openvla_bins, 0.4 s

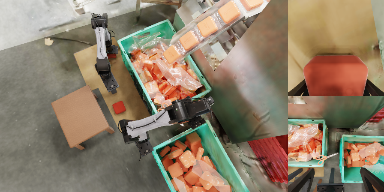R 240 76 1029, 43 4 90, 47 84 -26, 92. L -278 -361 1809, -1 15 99, 100 -9 2, 87. Camera 1662, 0 -28 -96

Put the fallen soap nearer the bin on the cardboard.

128 128 128 128 128 128 255 129 127 128 129 128 128 255
